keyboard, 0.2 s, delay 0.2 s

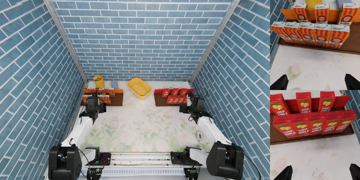R 413 741 455, 13 69 71, 99 -8 -10, 91. L -284 737 450, -19 68 70, 98 11 16, 91. Camera 890, 1 77 64, 100 -1 0

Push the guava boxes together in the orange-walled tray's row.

L> a1
